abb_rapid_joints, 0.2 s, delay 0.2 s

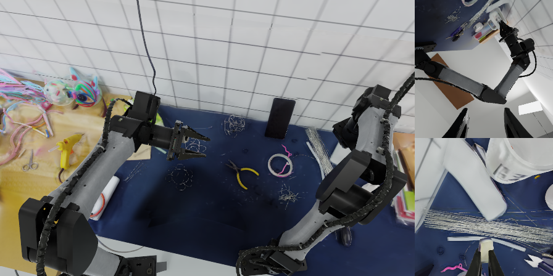R joints -38 116 100 -63 9 34, 325 -516 118, 5 -24 -97, -96 -29 2, 10. L joints -20 98 79 -45 75 -80, 287 -43 256, -22 -95 -23, 75 -31 58, 42. Camera 24 -33 819, 46 -4 -89, -8 -100 0
T_ROB_R: MoveAbsJ [-37.9,115.9,100.2,-63.4,9.2,34.3], vmax, fine, tool0;
T_ROB_R: g_MoveTo 9.8;
T_ROB_L: MoveAbsJ [-19.6,98.5,79.4,-45.0,75.3,-80.3], vmax, fine, tool0;
T_ROB_L: g_MoveTo 42.0;

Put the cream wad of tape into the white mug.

T_ROB_R: MoveAbsJ [-46.0,119.5,113.7,-68.7,4.7,14.1], vmax, fine, tool0;
T_ROB_R: g_MoveTo 4.9;
T_ROB_L: g_MoveTo 41.6;
